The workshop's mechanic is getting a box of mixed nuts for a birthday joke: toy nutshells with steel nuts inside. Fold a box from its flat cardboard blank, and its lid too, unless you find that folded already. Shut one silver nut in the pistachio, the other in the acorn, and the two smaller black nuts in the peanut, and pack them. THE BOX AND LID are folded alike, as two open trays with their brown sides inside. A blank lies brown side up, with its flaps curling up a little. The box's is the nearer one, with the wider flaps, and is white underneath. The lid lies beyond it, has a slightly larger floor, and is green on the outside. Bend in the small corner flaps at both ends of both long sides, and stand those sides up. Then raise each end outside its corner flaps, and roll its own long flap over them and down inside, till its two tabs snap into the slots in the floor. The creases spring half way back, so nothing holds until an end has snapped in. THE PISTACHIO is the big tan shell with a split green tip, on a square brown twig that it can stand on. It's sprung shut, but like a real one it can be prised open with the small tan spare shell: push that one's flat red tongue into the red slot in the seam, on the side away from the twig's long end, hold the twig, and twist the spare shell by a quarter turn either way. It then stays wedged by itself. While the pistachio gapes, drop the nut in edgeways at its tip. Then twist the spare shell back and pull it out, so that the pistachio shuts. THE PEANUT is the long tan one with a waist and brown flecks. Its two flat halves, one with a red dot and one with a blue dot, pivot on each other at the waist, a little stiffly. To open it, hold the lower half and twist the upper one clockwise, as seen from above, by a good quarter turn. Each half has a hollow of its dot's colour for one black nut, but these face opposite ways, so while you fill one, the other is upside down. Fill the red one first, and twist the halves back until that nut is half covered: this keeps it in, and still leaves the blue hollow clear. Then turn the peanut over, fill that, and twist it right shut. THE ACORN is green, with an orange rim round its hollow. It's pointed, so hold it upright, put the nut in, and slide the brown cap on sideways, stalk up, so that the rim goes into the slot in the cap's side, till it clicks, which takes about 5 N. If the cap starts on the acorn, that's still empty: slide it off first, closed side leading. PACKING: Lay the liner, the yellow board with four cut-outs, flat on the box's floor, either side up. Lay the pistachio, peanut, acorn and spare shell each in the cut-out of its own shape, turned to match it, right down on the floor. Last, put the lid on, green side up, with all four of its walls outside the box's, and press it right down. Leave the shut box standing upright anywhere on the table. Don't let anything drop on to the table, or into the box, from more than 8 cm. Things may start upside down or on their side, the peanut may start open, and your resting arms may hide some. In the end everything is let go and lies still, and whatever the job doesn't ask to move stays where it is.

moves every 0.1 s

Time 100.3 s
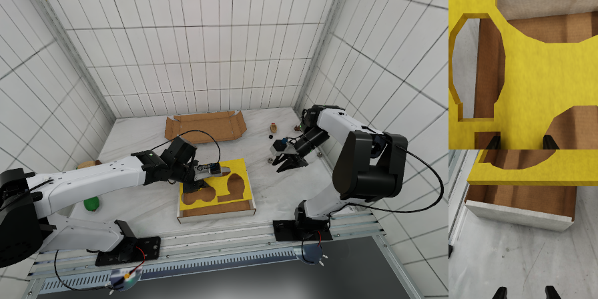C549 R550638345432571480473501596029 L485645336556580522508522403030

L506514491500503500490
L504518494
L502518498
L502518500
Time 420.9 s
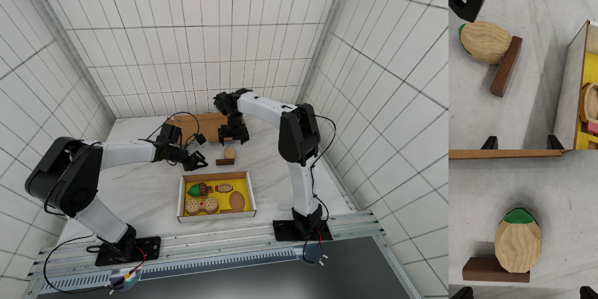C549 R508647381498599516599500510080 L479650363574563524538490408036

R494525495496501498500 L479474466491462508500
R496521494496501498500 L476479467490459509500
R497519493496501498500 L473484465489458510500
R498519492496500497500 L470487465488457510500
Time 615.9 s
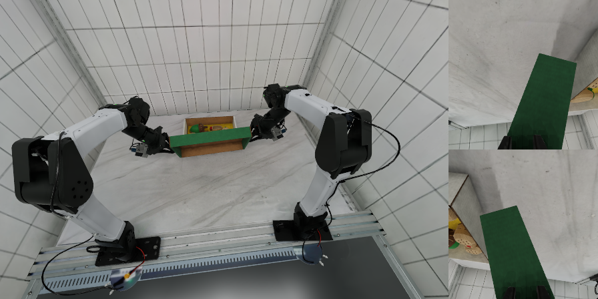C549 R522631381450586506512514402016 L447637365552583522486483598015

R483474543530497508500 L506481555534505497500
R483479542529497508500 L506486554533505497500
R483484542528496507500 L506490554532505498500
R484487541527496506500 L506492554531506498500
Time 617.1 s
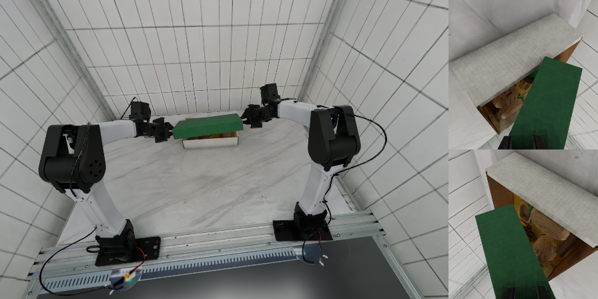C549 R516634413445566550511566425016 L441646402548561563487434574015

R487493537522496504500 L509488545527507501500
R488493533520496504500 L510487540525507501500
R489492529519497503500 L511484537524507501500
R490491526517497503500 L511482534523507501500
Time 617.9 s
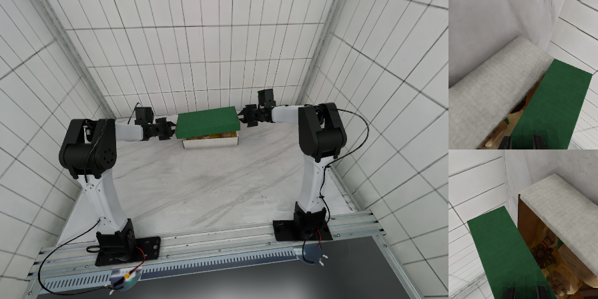C549 R514639424443556560511578438016 L439652415547550573488422561015

R492488514512497503500 L513480521518507501500
R492488513512497503500 L513479520517507501500
R493488511510497502500 L513479517516507501500
R493488508510497502500 L514479514515507501500
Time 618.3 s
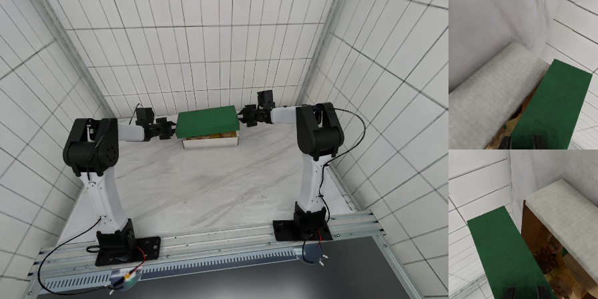C549 R514640426443554562510580441016 L439653418547548574488420559015

R493488507509497502500 L514480512514507501500
R493489506508497502500 L514481512514507501500
R493490505508497502500 L514481511513507501500
R493490505507497502500 L514482510513507501500
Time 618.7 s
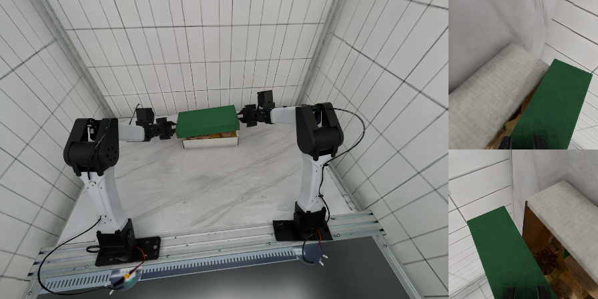C549 R514640427443553562510580441016 L439653418547547575488419558015

R493489505508497502500 L514480510513507501500
R493489504507497502500 L514480510513507501500
R493489504507497502500 L514481510513507501500
R493489504507497502500 L514481510513507501500
R493489504507497502500 L514481510513507501500
R493489504507497502500 L514481510513507501500
R493489504507497502500 L514481510513507501500
R494490503507497502500 L514481509512507500500
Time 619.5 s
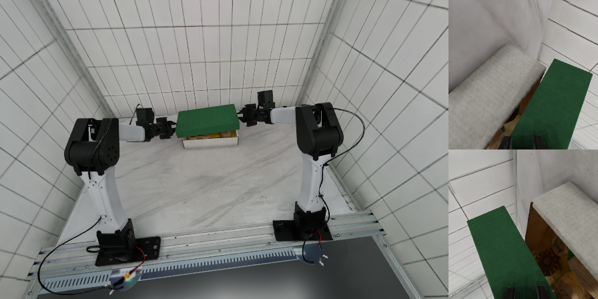C549 R514639428442551564510582444016 L439653420547545576490417555015

R494492502505498502500 L513482507510506500500
R494495500503498502500 L513485504508506499500
R494498498 L513488501506505499500
R494500497 L513489501505505499500
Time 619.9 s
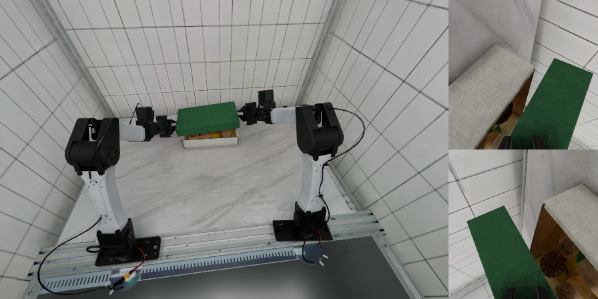C549 R514638429442548566510584447016 L439651421547543577491415552015

R494500496 L513490500505505498500
R494501496 L513490500505505498500
R494500496 L513490500505505498500
R494500496 L513491500504505498500
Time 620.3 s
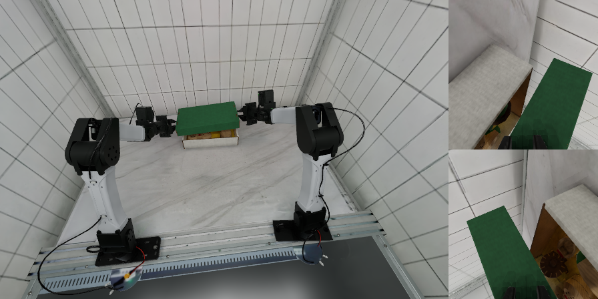C549 R514638429442548566510584447016 L439650421547542578491415551015

R494501496 L513492499504505498500
R494501496 L513492499504505498500
R494500496 L513492499504505498500
R494501496 L513492499504505498500
R494501496 L513492499504505498500
R493501496 L512493499503505499500
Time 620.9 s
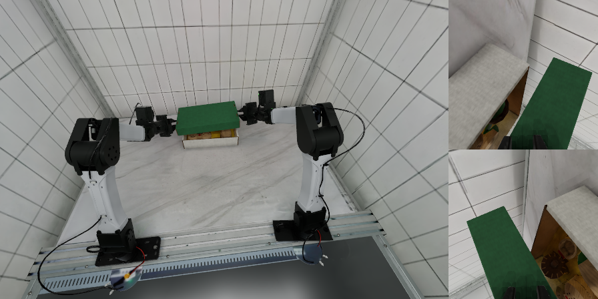C549 R514637429442547566509585448016 L439649422548540578491414550015

R493502495499497501500 L511495498502505499500
R492502494499497501500 L510497498501504499500
R491502494499497501500 L509497498501503499500
R490502494499497501500 L509497499501503500500
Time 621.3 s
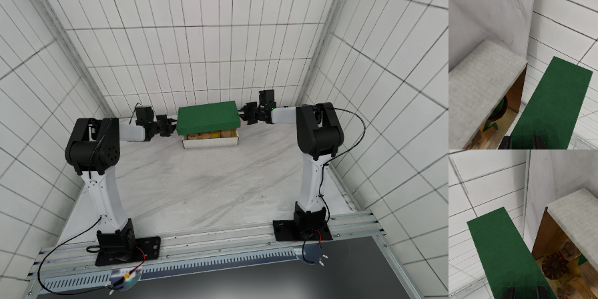C549 R515637430443547567509585448016 L439649422549539578491414550015

R490502494499497501500 L509498499
R491502494499497501500 L509498499
R491502494499497501500 L509498499
R490502494499497501500 L509498499
R490502494499497501500 L509498499
R490502493499497501500 L508498499
R490502493499496501500 L507498499
R489502493498496501500 L507498499
R489502493498496501500 L507498499
R489502493498496501500 L507498499
R489502493499496501500 L507498499
R489502493499496501500 L506498499
R489502493499496501500 L506498499
R487503491492498500500 L504499502494504499500
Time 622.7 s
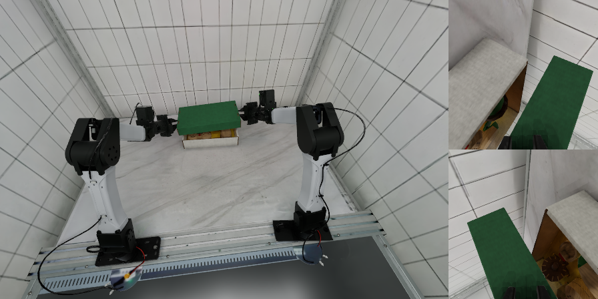C549 R515638430443548567509585448016 L440649422550540577492414550015

R486505490485500500500 L503501505487506498500
R485507490484500500500 L502504504486507498500
R483509489486499501500 L501511498487506498500
R482516485489497501500 L501518491489504498500
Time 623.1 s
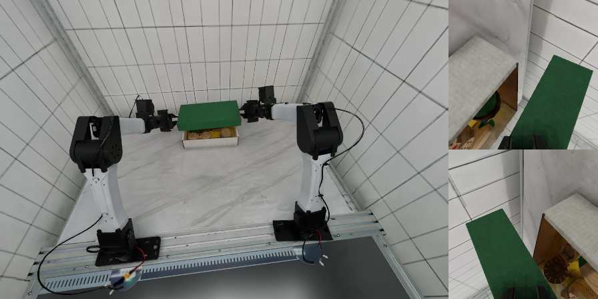C549 R516637431447554565507580440016 L441647425554544572493417555015

R482519485491496500500 L500522490491502498500
R480513487494495501500 L499517492493501499500
R480511488496495501500 L498515494495501499500
R480511488497495501500 L498515494496501499500
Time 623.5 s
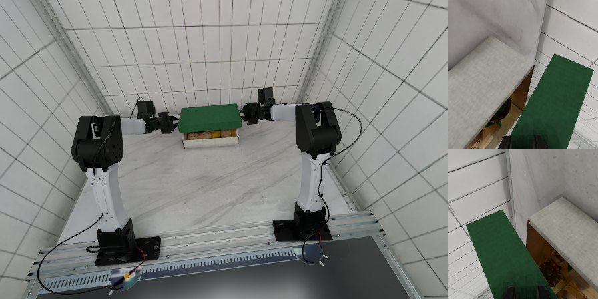C549 R517641431448557564506577437016 L441651424555546570493419558015

R479511488497494502500 L498516494496500499500
R479509488498494502500 L497513494496500499500
R479505489498494502500 L497510495497500499500
R479502489499494502500 L497508495
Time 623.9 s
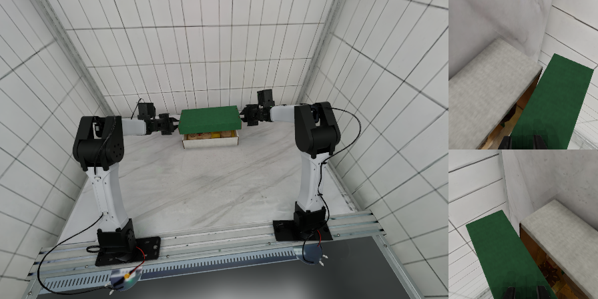C549 R517643430449558563507576436016 L441652424555547569493420559015

R479501489499494502500 L497508495
R479501489499494502500 L497508495
R479501489499494502500 L497508495
R479502489499494502500 L497508495497500500500
R479502489498494502500 L497508495497500500500
R479502489498494502500 L497508495497500500500
R479502489499494502500 L497508495497500500500
R479502489498494502500 L497508495497500499500
R479502489498494502500 L497508495497500499500
R479502489498494502500 L497508495497500499500
R500500500500500500500 L500500500500500500500
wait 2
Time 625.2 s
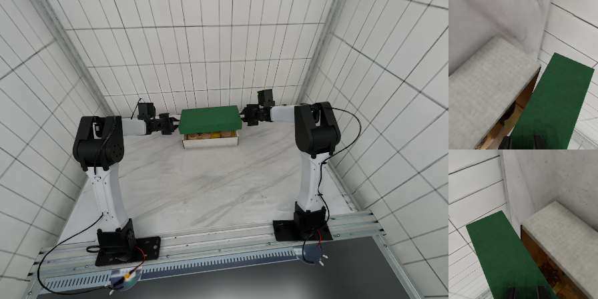C549 R517643431449558564506576436016 L442652424556546569494419559015

R497500499 L498501500
R496500498 L497502500
R495500498 L497502500
R495500498 L497502500
R496500498 L496504499
R496500498 L495509497497498500500
R495500498 L494510495496498500500
R495500498 L495510495496498500500
R496500498 L495510495496498500500
R496500498 L495510495496498500500
R495500498 L494510495496498500500
R495500498 L494510495496498500500
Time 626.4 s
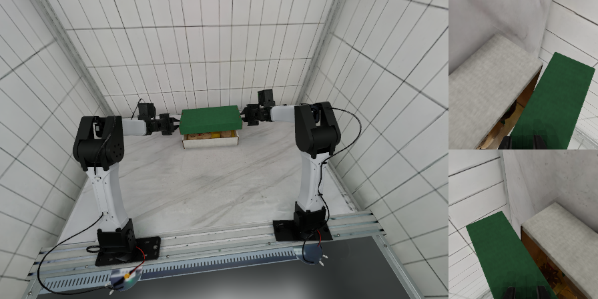C549 R518643431449558564506576436016 L442652424557546568494419559015

R496500498 L495509496496498500500
R496500498 L495507497497498500500
R495500498 L494507497497498500500
R495500498 L494507497497498500500
R496500498 L494507497497498500500
R496500498 L494507497497498500500
R495500498 L495507497497498500500
R495500498 L495506498497498500500
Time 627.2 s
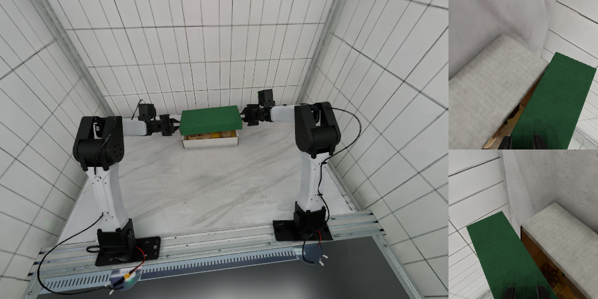C549 R518643431449558564506576436016 L442653423557546568494420560015

R496500498 L495504499498498500500
R495499498 L495504499498498501500
R495499498 L495504499498498501500
R496500498 L495504499498498500500
R495500498 L495504499498498500500
R495499498 L495504499498498501500
R495499498 L495504499498498501500
R496500498 L495504499498498500500
R496500498 L495504499498498500500
R495500498 L495504499498498501500
R490500495499497501500 L495504499497498501500
R480501490499494502500 L495504499498498500500
R475501487498493502500 L495504499498498500500
R476501487498493502500 L495504499498498501500
R478501488498494502500 L496504499
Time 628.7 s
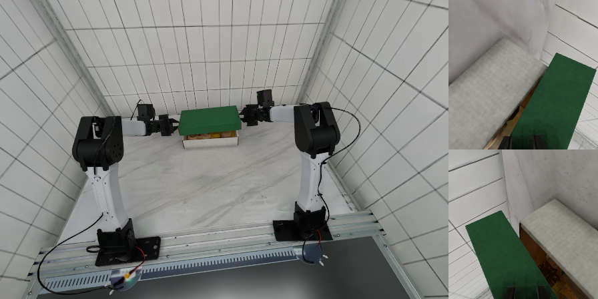C549 R516643430449558563507576436016 L441653423556546569493420560015

R481501489498494502500 L499504499
R481501489498494502500 L500503499
R481501489498494502500 L500503499
R481501489498494502500 L500503499
R482501489498494502500 L500503499
R482501489498494502500 L500503499
R483501490498495502500 L500503499
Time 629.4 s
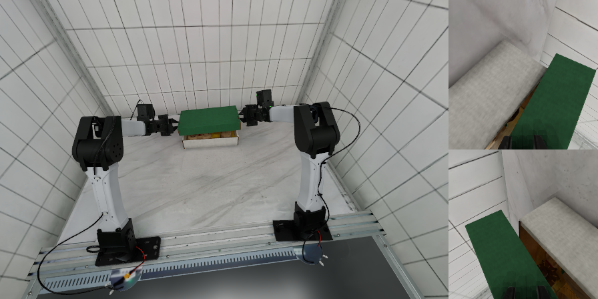C549 R516643430448558563507576436016 L440654423556547569493420560015

R483501490498495502500 L501503498
R484501490498495502500 L502502499
R484501490499495502500 L502502499
R484501491499495502500 L502502499
R484501490499495502500 L502502499
R484500491499495502500 L502502499
R484500491499495502500 L502501499
R484499491499495502500 L502501499
R485499491499495502500 L502501499
R484499491499495502500 L502501499
R484499491499495502500 L502501499
R484500491499495502500 L502501499
R486500493497494501500 L502504498496500499500
R487501494495494501500 L502507498494499498500
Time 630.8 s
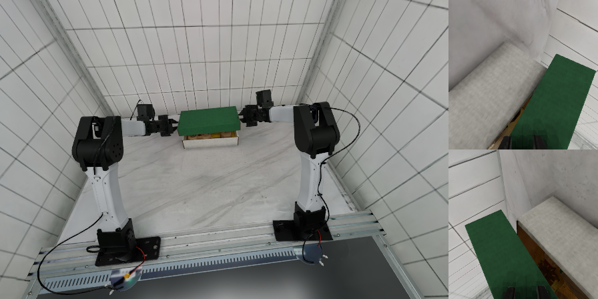C549 R516644430448559562507575435016 L440654423555548568493421561015

R488500493495494501500 L503506497495499498500
R490498491496494501500 L504503496496499498500
R491496489498494501500 L505501496
R492495489499494502500 L507501494
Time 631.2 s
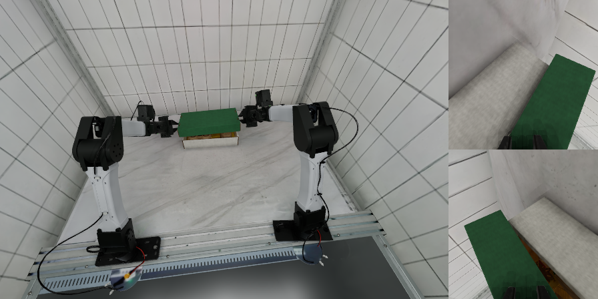C549 R516645429449562560508573432016 L440656422555549567492423563015

R492495489500494502500 L507499494
R493495489500494503500 L507496495500500500500
R493496489500495504500 L507493498
R493497489500495505500 L507491499502500502500
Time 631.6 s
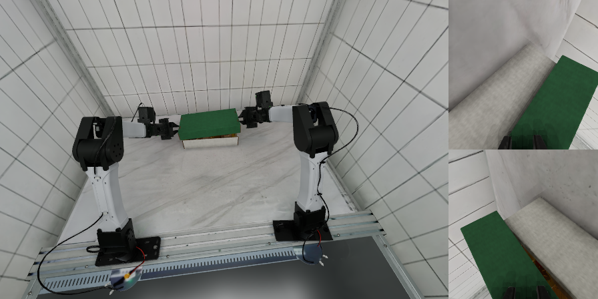C549 R516647429448562559509573432016 L440658420555551566492425565015

R493497490500496505500 L507489500502500502500
R493497490500496506500 L507489500502500503500
R493497490500496506500 L507489500502500503500
R494499490500496506500 L507490500503501504500
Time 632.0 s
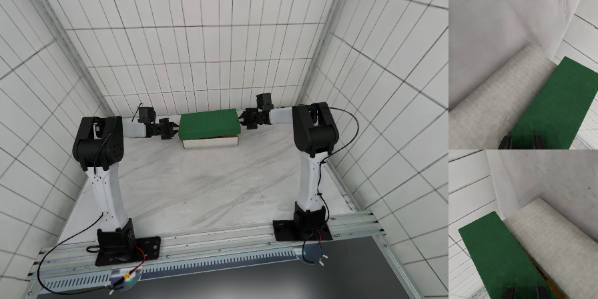C549 R516648428447559560508574434016 L441658420555551566492424565015

R494500489499497506500 L506490499502501504500
R493498490499497506500 L506490499502501505500
R492493493501496506500 L506489499502501504500
R492491493501496505500 L506489499501500503500
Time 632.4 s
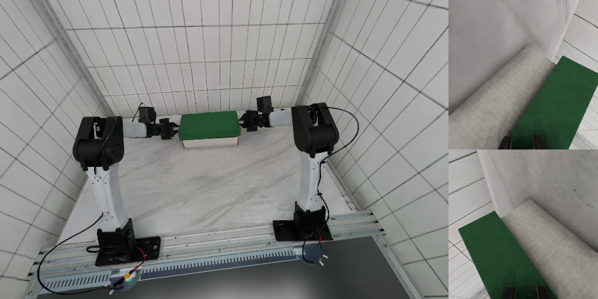C549 R516650427446559560506574433016 L441658420554551566494423564015

R492491493500495504500 L506489499
R492491493500495504500 L506489499
R492491493500495504500 L506489499
R492491493500495504500 L506489499
R492491493500495504500 L506489499
R492491493500495504500 L506489499
R492491493500495504500 L506489499
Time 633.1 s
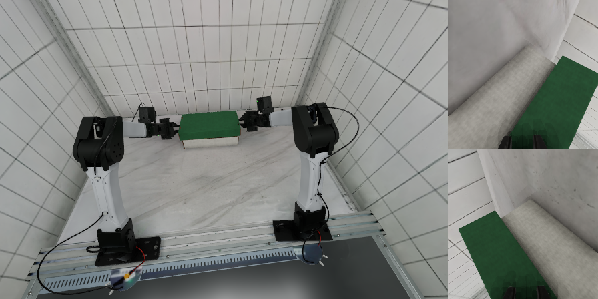C549 R516650427446559560505574433016 L440659420554551566494423564015

R493491493500496504500 L506489499
R493491494500496503500 L506489499
R493491494500496503500 L506489499
R493491494500496503500 L506489499
R493491492500496503500 L507489497
R493492489499496504500 L507489495500501503500
R493493488499496504500 L507489494
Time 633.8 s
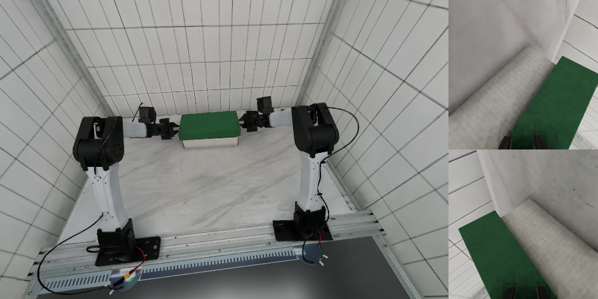C549 R516651427446559560505574432016 L440659420554552566495424564015

R494494487499496504500 L507490493
R493493489501496504500 L507490494502501503500
R493492490503496505500 L507491494503500503500
R493493490504496505500 L507492495505500503500
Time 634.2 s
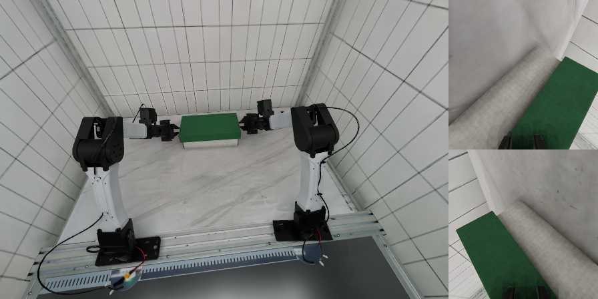C549 R517654425445559559505573432016 L441661418553554565496425566015

R493491492506496505500 L506488498507500503500
R493488495508496505500 L506484501510501502500
R492487496509496505500 L506483502511501502500
R493488496509496505500 L507484502512501502500
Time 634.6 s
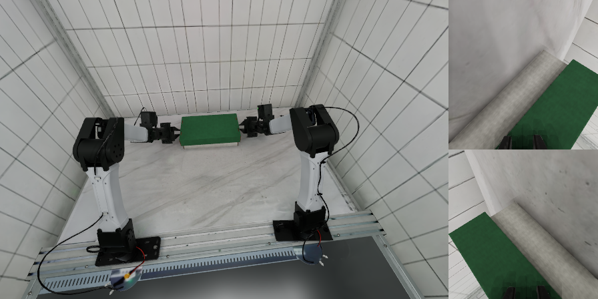C549 R517656424444556562504576435016 L441663418552552567497422563015

R493489497510496504500 L507484502512501503500
R493488498508496504500 L506483503510501503500
R493487499506496504500 L506482503508501502500
R493486499505496503500 L506481503507502502500
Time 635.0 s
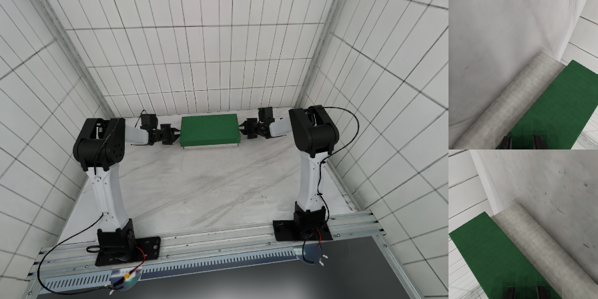C549 R517656423444552564503578438016 L441663418551550570497420559015

R493487499504496503500 L506482502506502501500
R493487499504496503500 L507482502506502501500
R493487499504496503500 L507482502506501501500
R493487499504496503500 L507483502506501501500
R493488499504496503500 L506482502505501501500
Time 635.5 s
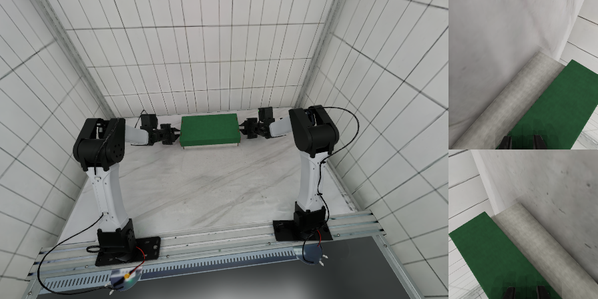C549 R517656423443552564503579438016 L441663418551549570498419559015

R493488499504496503500 L507483502505501501500
R493487499504496503500 L507483502505501501500
R493487499504497503500 L506483502505501501500
R493488498504496503500 L507483502505501501500
R493488498504496503500 L507483502505501501500
R493488498504496503500 L507483501505501501500
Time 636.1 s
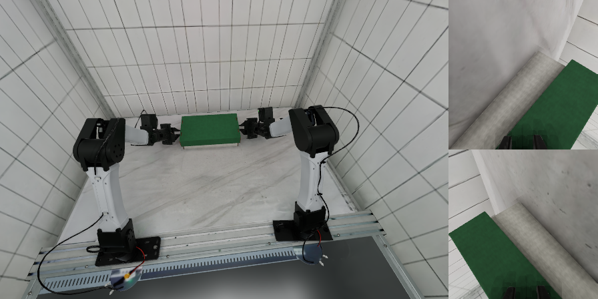C549 R517656423443552564503579439016 L441663418551549570498419559015

R492491499502496503500 L506486502504501501500
R492494499501496503500 L506490502502501501500
R493497500500497502500 L506493502
R492500500499497502500 L506496503500501501500
R492503500498497502500 L507498503
R492505500498497502500 L506501503499501501500
R492505501498497502500 L506503504
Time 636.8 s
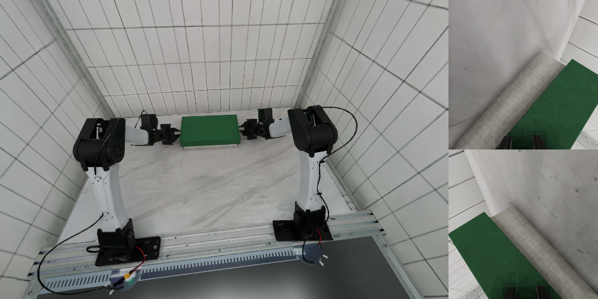C549 R517658423444553563503578437016 L441664418551550570498419559015

R492504501498496502500 L506505504499501500500
R492505501498496502500 L507506504
R493505500498496502500 L507506504499502500500
R493503499499497502500 L507503504
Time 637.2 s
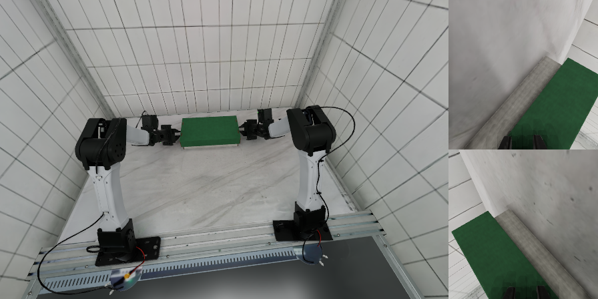C549 R517659424443553563503577437016 L441665418551551569498420560015

R493503499499497502500 L507503503
R493503498499497502500 L507503501
R493503498499497502500 L507503501
R493503498499497502500 L507503501
R493503498499497502500 L507502501
R493503498499497502500 L507502501
R493503498499497502500 L507503501
R493503498499497502500 L507503501
R493503498499497501500 L507503501
R493503498499497501500 L507502501
R493503498499497501500 L507502501
R493503498499497501500 L507503501
R493505498499497502500 L507504501
R493507498499497502500 L507507501
R493509498499497501500 L507508501
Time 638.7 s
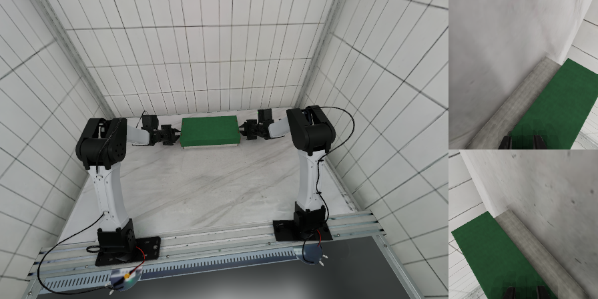C549 R517660424443553563502578437016 L441666419551550570498420560015

R493510498498497501500 L507510501
R493509497498497501500 L506509501
R493509497498497501500 L506509500
R493508496498497501500 L507508500
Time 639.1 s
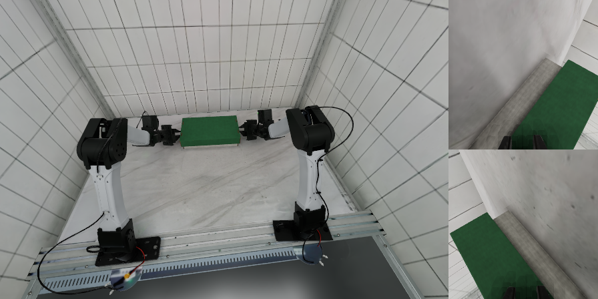C549 R517660425443552563502578437016 L441666419551550570498419559015

R493508496498497501500 L507508499
R493508496497497501500 L507508499
R493508496497497501500 L507508499
R493507496497497501500 L507508499
R493507496497497501500 L507508499
R493507496497497501500 L507508499
R493507496497497501500 L507508499
R493508496497497501500 L507508499
R493508496497497501500 L507508499
R493507496497497501500 L507508499
R497507497497497501500 L503507499
R500506497497497501500 L499506499
R503505498497497501500 L496505499
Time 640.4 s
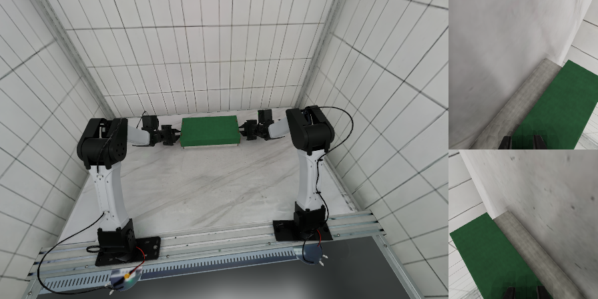C549 R517660425442552563502578437016 L441666419551550570498419559015

R507504498498497500500 L493504498
R510503499498498500500 L490504498
R513502500 L487503499
R517501502 L483502499
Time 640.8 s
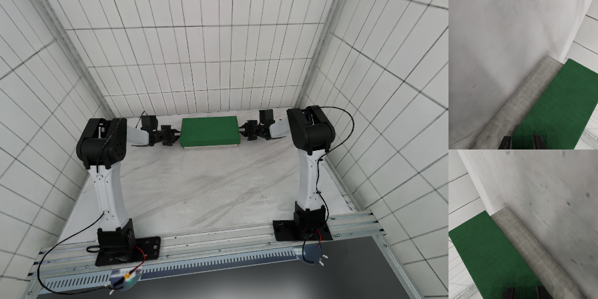C549 R517660423438551560503577437016 L441666418554549568499419559015

R521501504 L478501500498498501500
R526500505499502498500 L474500500498497501500
R530499507499504497500 L469500501498496502500
R534498510499506496500 L465499502498495502500
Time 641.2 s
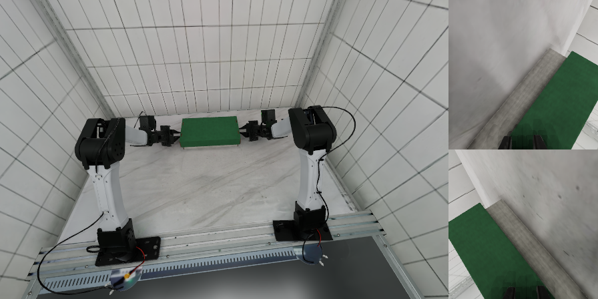C549 R517660421434551555505576436016 L441666417559548565500419559015

R538497512500508496500 L461498504498493503500
R537496515501509495500 L462498506498492504500
R539494516502510495500 L460498507498490505500
R541494518502511494500 L458498508499489505500
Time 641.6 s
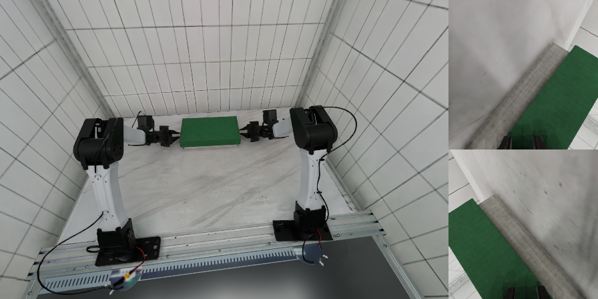C549 R518660420431550552506575435016 L440665415562547562501420560015

R542493519502512494500 L456498508499489506500
R540493519502512494500 L458497508499489506500
R538492519503512494500 L460497509499488506500
R536491519503512494500 L462496509499488506500
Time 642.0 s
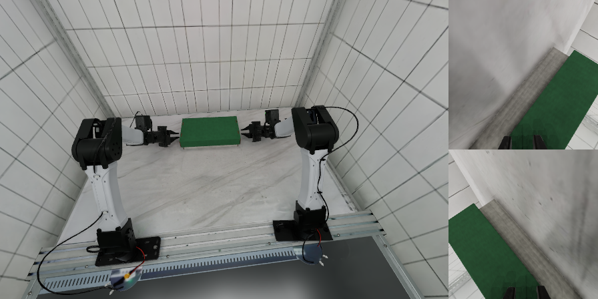C549 R521660420431551551506575434016 L438666415562548562501420560015

R536490520503512493500 L462495509499488505500
R537490520503512493500 L461494509500488505500
R538490520503513494500 L460493510500488506500
R538490519503513494500 L460493510500488506500
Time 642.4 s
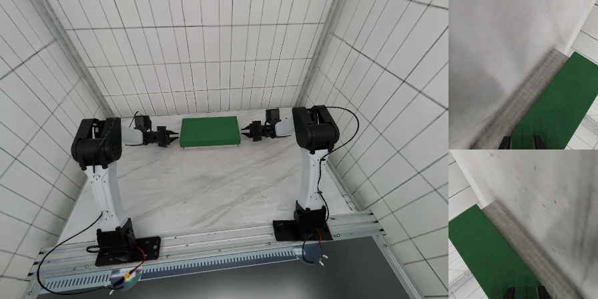C549 R521660420431551551506575434016 L437666415562548562501421561015

R537491519503513494500 L462493510500489506500
R535491518503512494500 L463493510500489506500
R535491518503512494500 L463493510500488506500
R535491518503512493500 L463495509500488506500
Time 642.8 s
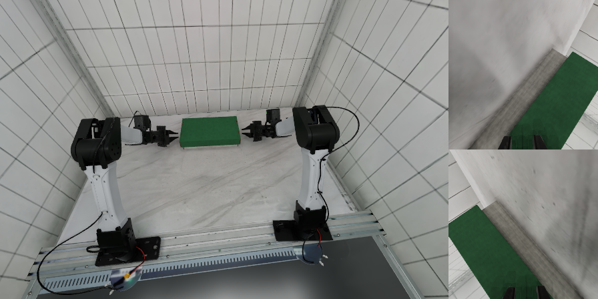C549 R522660420430551551506575434016 L437665415563548562501420561015

R535491518503513493500 L464495509500488506500
R535491519503513493500 L464495509500488506500
R535490519503513494500 L463495509500488506500
R535490519503513494500 L464495509500488506500
R534490519503513494500 L464495509500488506500
R535490519503513494500 L464495509500488506500
R535490519503513494500 L463495509500488506500
